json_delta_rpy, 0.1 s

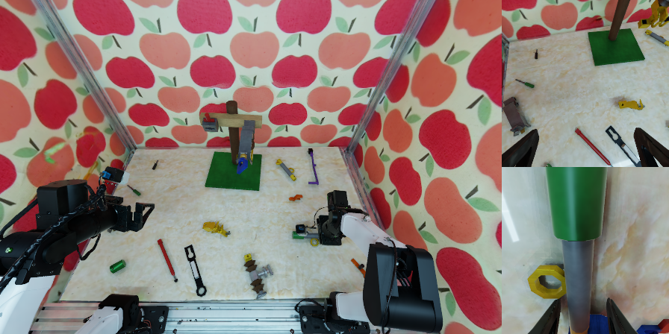R 257 -326 24, 20 0 -98, 98 -4 20, 46. L 236 267 291, 73 -18 -65, -23 -97 1, 96. Camera -59 -56 798, 65 0 -76, 0 -100 0

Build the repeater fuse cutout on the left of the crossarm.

{}
